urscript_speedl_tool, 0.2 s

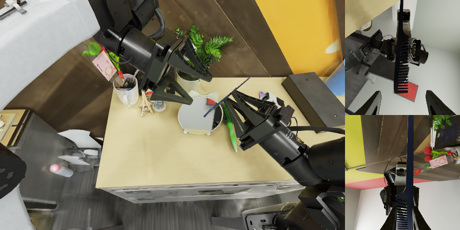R 130 264 199, -68 -18 71, -32 94 -7, 22. L 50 230 197, 85 30 -43, 37 -93 8, 63. Camera 556, 3 85 52, 100 -3 0

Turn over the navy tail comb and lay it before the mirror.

speedl(in_tool([0.002, 0.002, 0.001, 0.00, 0.00, 0.00]), a=5) # right
rq_move(255) # right
speedl(in_tool([0.001, 0.001, 0.000, 0.00, 0.00, 0.00]), a=5) # left
rq_move(84) # left
